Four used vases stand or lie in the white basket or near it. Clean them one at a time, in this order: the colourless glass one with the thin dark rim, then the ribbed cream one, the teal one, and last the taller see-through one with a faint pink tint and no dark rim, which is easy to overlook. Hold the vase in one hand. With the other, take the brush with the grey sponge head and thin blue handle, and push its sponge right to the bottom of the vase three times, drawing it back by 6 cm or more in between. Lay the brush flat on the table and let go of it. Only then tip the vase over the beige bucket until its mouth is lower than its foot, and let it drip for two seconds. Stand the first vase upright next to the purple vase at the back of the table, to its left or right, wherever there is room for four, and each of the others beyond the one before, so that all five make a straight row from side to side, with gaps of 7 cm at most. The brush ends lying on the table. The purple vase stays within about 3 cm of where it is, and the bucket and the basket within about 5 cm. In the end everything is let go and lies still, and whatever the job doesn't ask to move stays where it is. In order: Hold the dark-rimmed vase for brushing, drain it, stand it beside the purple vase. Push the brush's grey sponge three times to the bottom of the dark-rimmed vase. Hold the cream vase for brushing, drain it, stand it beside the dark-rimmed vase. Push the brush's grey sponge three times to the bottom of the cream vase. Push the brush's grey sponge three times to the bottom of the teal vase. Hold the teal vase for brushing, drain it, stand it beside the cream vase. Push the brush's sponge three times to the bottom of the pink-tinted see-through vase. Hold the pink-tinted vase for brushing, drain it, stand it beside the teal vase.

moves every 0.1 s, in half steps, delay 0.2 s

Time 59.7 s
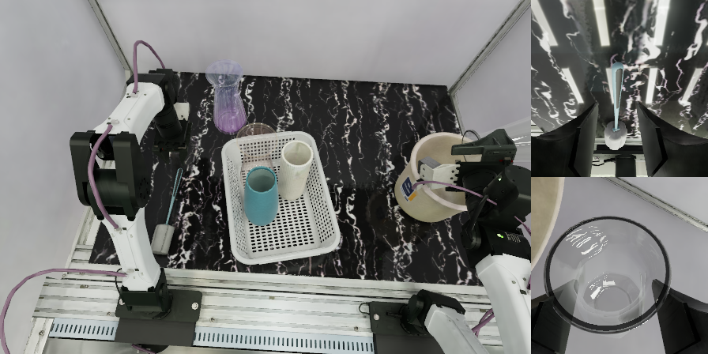C563 R624632340529523593470410532075 L440684357500600499600500495038

R493438526511498517490
R486428535511496527490
R474428541512494535490
R464440546508492542490
R454450550502490546490
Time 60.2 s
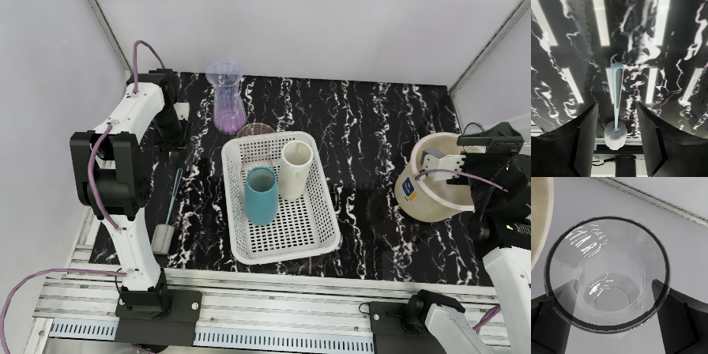C563 R623627343525526593482406530075 L440684357500600499600500495038

R449456555500490548490
R439458557498490546490
R433458559500490544490
R446464547502492534490
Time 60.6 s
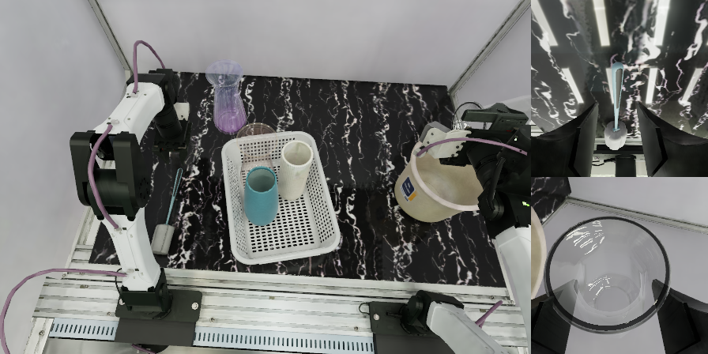C563 R615622351512532594504405532075 L440684357500600499600500495038

R446466547502494530490
R444468549501496528490
R441464555503496528490
R433466559503496528490
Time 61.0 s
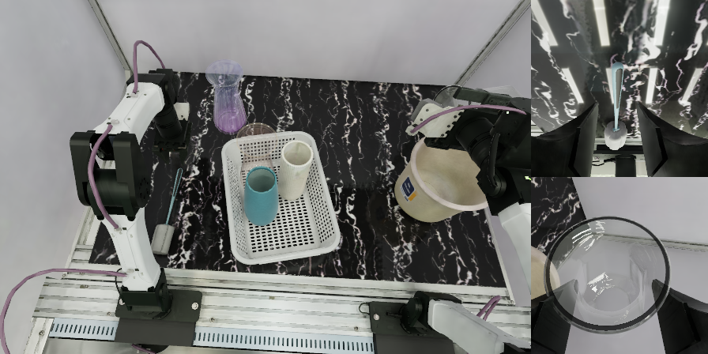C563 R604621357499538593520409537075 L440684357500600499600500495038

R433470557503496528490
R431470558503498528490
R450472545505500520490
R450472545507500518490
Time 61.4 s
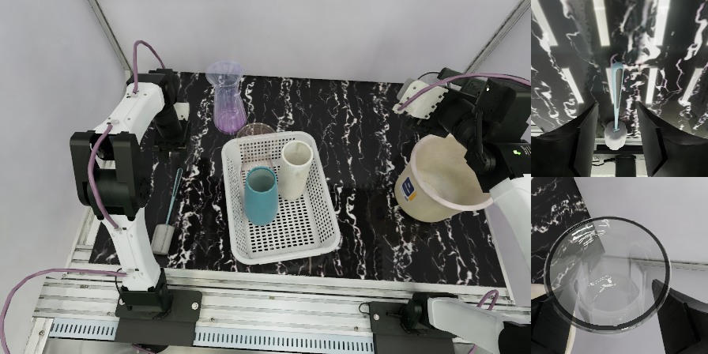C563 R592620365488540591532415542075 L440684357500600499600500495038

R446472547509500520490
R435470557509500522490
R445468551511500517490
R445462555513500519490
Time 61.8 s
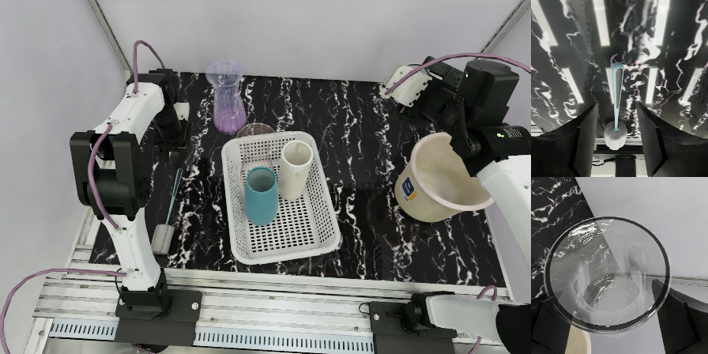C563 R582621371481542589540420546075 L440684357500600499600500495038

R447454557519500521490
R435444567523500525490
R441444559523500521490
R435452557519500523490
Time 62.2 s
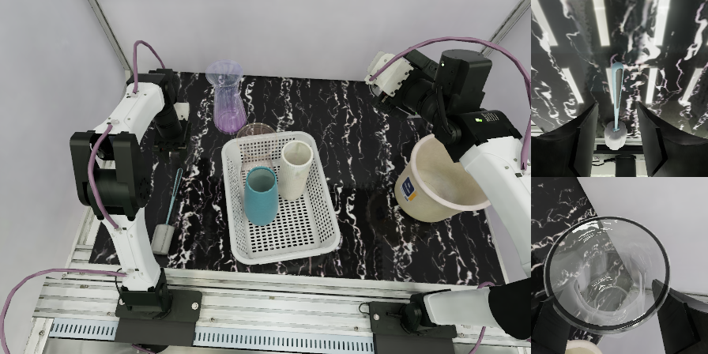C563 R573623376475542587547426548075 L440684357500600499600500495038

R435458557517500525490
R427464560515498527490
R441464553515498523490
R434470549513498525490
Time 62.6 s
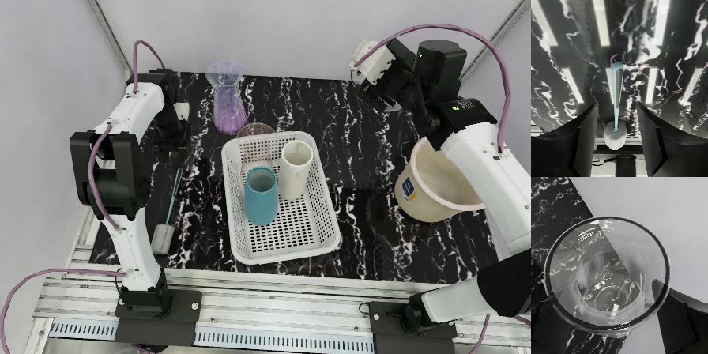C563 R562624383469539587553432550075 L440684357500600499600500495038

R432470549513498527490
R423468556514498529490
R434464549515498525490
R430468548513496527490
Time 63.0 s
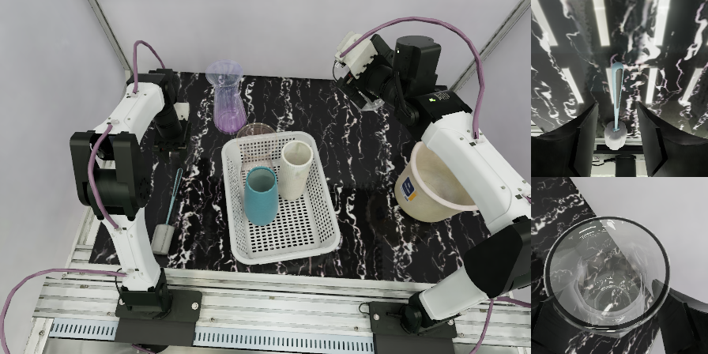C563 R553627388463539584559440554075 L440684357500600499600500495038

R428470546514496529490
R421470552514496533490
R432466545515496527490
R428472542514496529490
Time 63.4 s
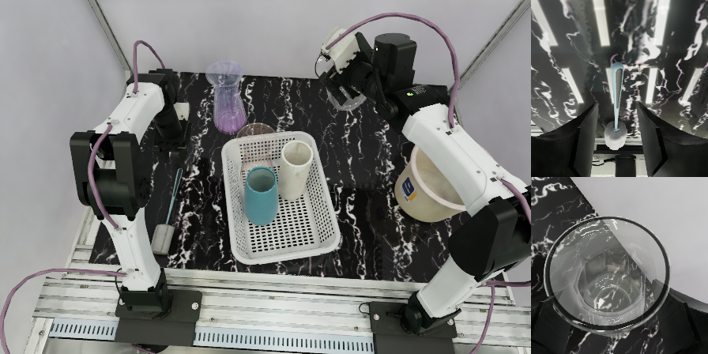C563 R543631393457537582564449557075 L440684357500600499600500495038

R426472542512496531490
R418472548512496537490
R432464541514496531490
R430474538512494533490
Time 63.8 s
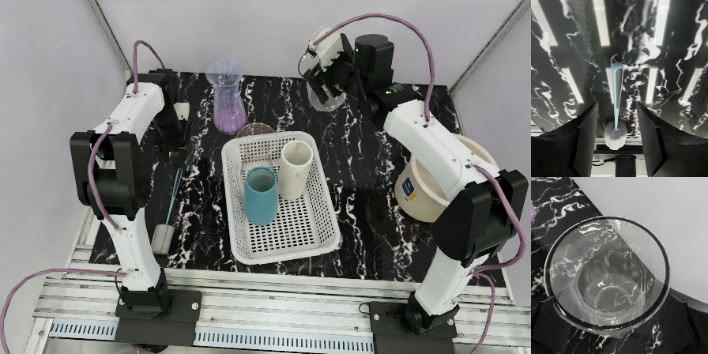C563 R533636397451535580568459560075 L440684357500600499600500495038

R428478536508494534490
R422478542508494538490
R416490542506492542490
R414502536504490542490
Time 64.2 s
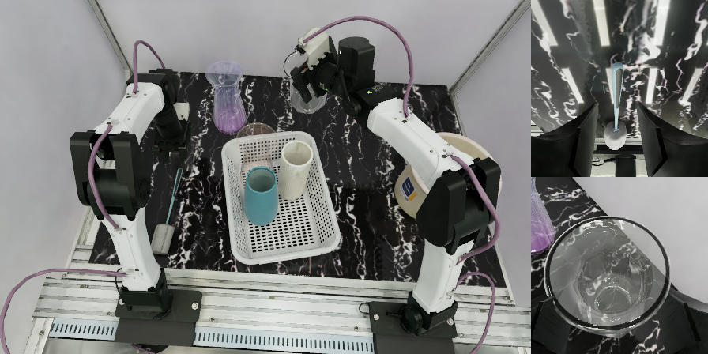C563 R524641401445533577571470564075 L440684357500600499600500495038

R421504530502490542490
R435510523502492536490
R447514519502494532490
R455518514503496528490
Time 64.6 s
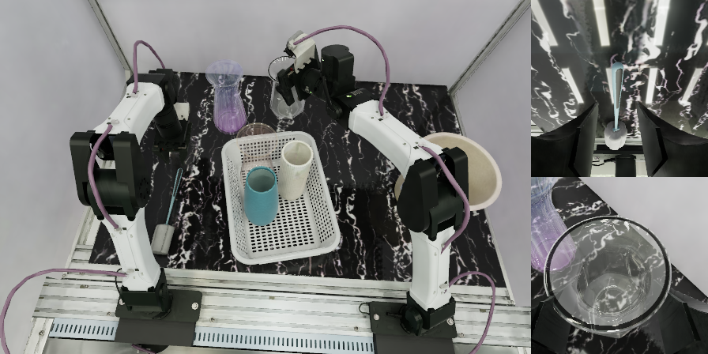C563 R514653404438531572572487568075 L440684357500600499600500495038

R467498514507498524490
R474508509509498518490
R482520505509498514490
R486530503509498512490
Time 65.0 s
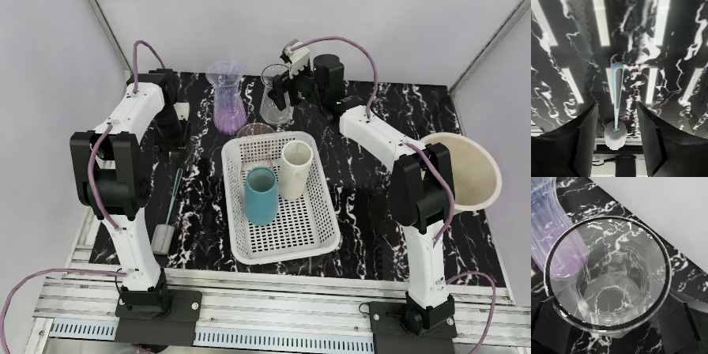C563 R510658405435529570572495569075 L440684357500600499600500495039

R486538505508500510490
R488532505508500508490
R488520507510500507490
R490512505508500506490
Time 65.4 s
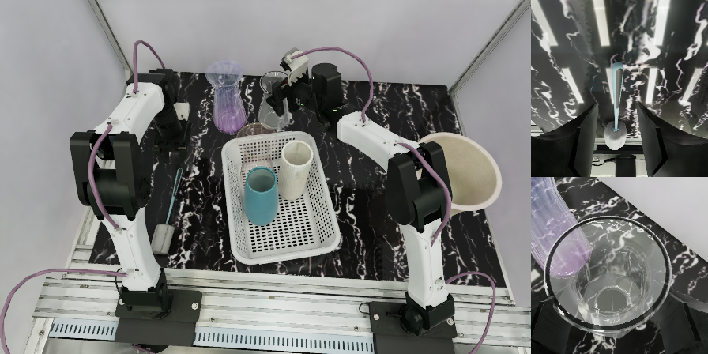C563 R510666404434529569572497570075 L440684357500600499600500495039

R492514500504500504490
R496526496498502502490
R498538494494502498490
R498536494494502498514
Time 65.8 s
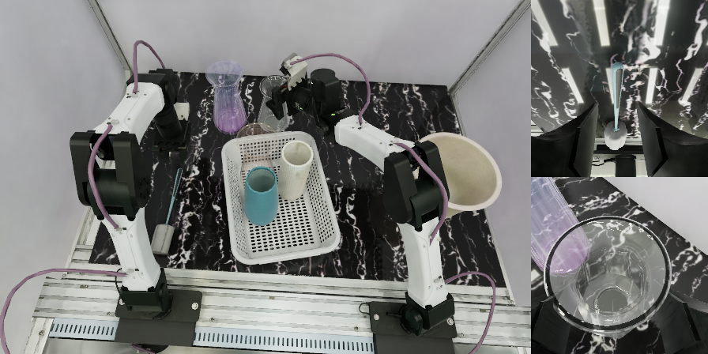C563 R509667404434528570572497570075 L440684357500600499600500495039

R498536494494502498511
R496536494494502498510
R498542492492502498500
R499548488490502497500
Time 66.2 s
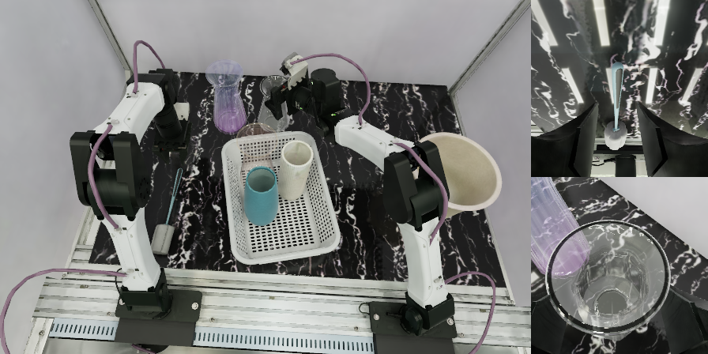C563 R509666405434526570572496569084 L440684357500600499600500495039

R499552488488502495500
R501556486486502495500
R501558486486502495500
R501558486486502495500
